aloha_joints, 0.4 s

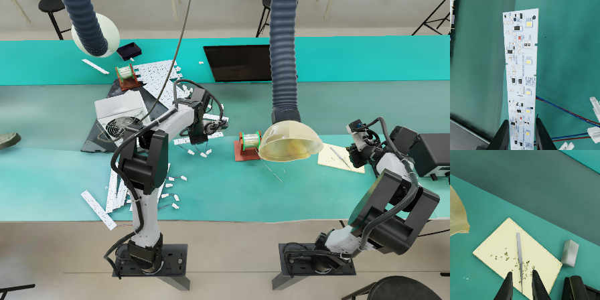R joints -37 85 51 -17 -31 -54, 347 -412 124, 74 9 -66, 35 -90 26, 17. L joints -18 118 92 -48 -4 58, 440 131 67, 29 -1 -96, -93 -25 -28, 24. Camera -146 25 842, 56 1 -83, 0 -100 -1
[-0.316, 2.056, 1.603, -0.841, -0.069, 1.016, 0.26, -0.650, 1.483, 0.885, -0.303, -0.542, -0.934, 0.19]

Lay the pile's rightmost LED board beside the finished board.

[-0.241, 2.332, 2.067, -0.975, 0.111, 1.452, 0.20, -0.650, 1.483, 0.885, -0.303, -0.542, -0.934, 0.19]
